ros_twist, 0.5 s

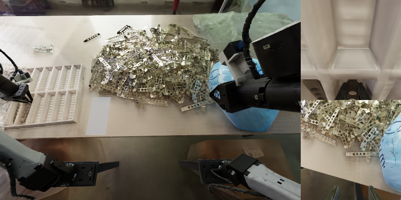R 216 -208 262, 47 13 -87, 27 -96 0, 40. L 312 578 24, -12 -1 -99, 9 -100 0, 18. Camera 54 -7 568, 42 -1 -91, -2 -100 0

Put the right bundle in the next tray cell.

right_twist: {linear: {x: 0.000, y: 0.000, z: 0.000}, angular: {x: 0.00, y: 0.00, z: 0.00}}
right_gripper: {position: 0.040}
left_twist: {linear: {x: 0.000, y: -0.001, z: -0.002}, angular: {x: 0.00, y: 0.00, z: 0.00}}
left_gripper: {position: 0.006}
